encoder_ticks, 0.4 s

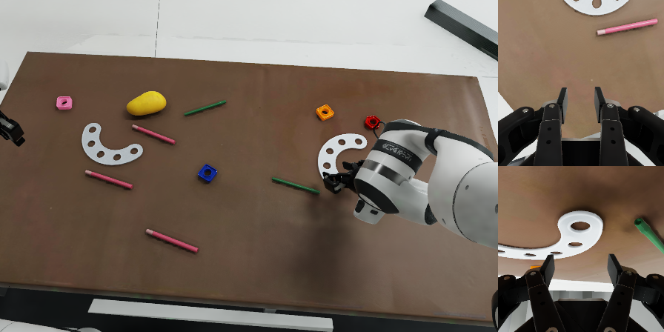R joints 30 2 -9 -142 138 167 35, 506 -228 44, 60 38 -70, -53 85 1, 66. L joints -8 -19 21 -126 7 108 38, 435 558 238, 0 0 -100, -44 -90 0, 34. Camera 14 -5 929, 48 2 -87, 6 -100 1
2392,2076,1942,436,3619,3952,2450,66,1951,1832,2288,610,2130,3280,2479,34

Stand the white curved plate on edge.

2392,2116,1933,444,3674,3923,2387,67,1951,1833,2288,610,2130,3280,2479,33
